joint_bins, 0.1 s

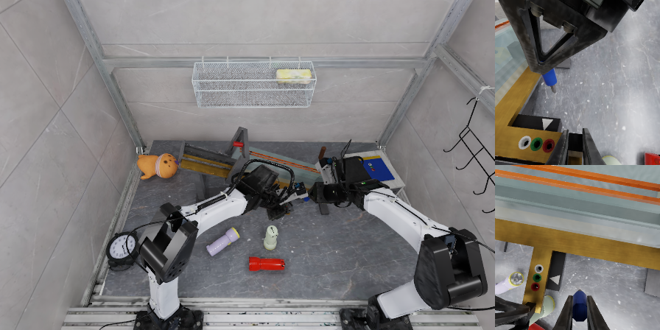R joints 14 87 61 -28 -20 14, 364 -150 153, 45 47 -76, 22 -88 -42, 15. L joints -42 107 78 -21 24 32, 315 -73 147, 15 -70 -69, -99 -15 -6, 16. Camera -114 72 896, 63 0 -77, -1 -100 0

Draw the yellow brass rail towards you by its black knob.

128 128 129 127 128 128 0 128 130 129 126 128 129 0
